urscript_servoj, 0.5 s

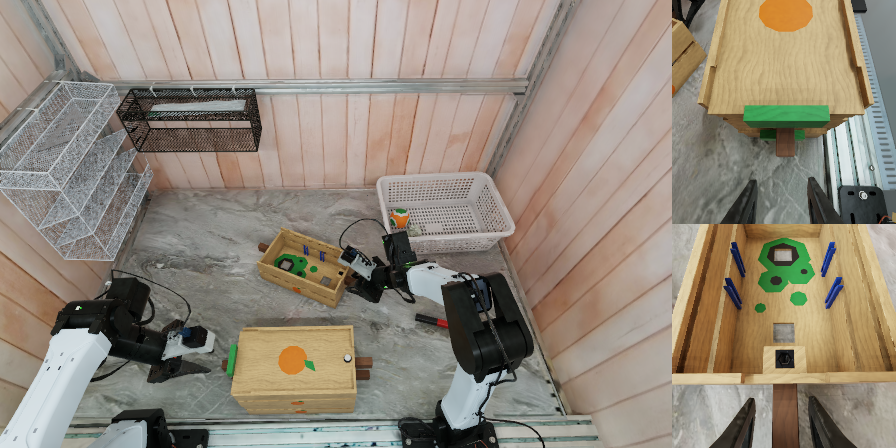R joints 14 101 53 -9 -34 -40, 359 -117 53, 30 65 -70, 91 -42 -1, 39. L joints 2 56 49 -84 45 92, 125 189 166, 0 -71 -71, -100 0 0, 33. Camera -119 -62 882, 63 -1 -77, -2 -100 0
servoj([0.2524, 1.7645, 0.9208, -0.1532, -0.5902, -0.7064]) # right
rq_move(148) # right
servoj([0.0295, 0.9807, 0.8512, -1.4577, 0.7894, 1.6104]) # left
rq_move(164) # left

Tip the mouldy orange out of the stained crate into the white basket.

servoj([0.2087, 1.6485, 0.9720, -0.3799, -0.5984, -0.7573]) # right
rq_move(146) # right
rq_move(162) # left
